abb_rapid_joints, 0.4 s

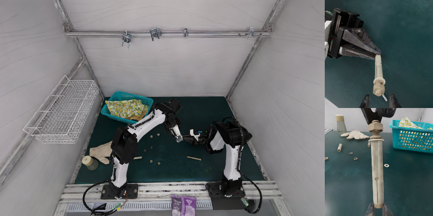R joints 9 123 30 77 -71 -19, 304 -90 58, 16 98 -9, 99 -15 6, 10. L joints -42 113 102 -61 15 119, 305 -34 152, 4 -40 -92, -27 88 -40, 23. Camera -126 68 882, 65 -2 -76, -2 -100 1
T_ROB_R: MoveAbsJ [8.7,123.2,29.7,77.5,-71.3,-19.0], vmax, fine, tool0;
T_ROB_R: g_MoveTo 10.1;
T_ROB_L: MoveAbsJ [-42.4,113.4,102.4,-61.1,15.5,119.4], vmax, fine, tool0;
T_ROB_L: g_MoveTo 22.8;

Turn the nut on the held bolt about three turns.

T_ROB_R: MoveAbsJ [4.8,111.4,25.4,57.8,-68.8,-26.7], vmax, fine, tool0;
T_ROB_R: g_MoveTo 0.0;
T_ROB_L: MoveAbsJ [-39.3,109.8,102.4,-66.6,16.0,107.2], vmax, fine, tool0;
T_ROB_L: g_MoveTo 22.7;
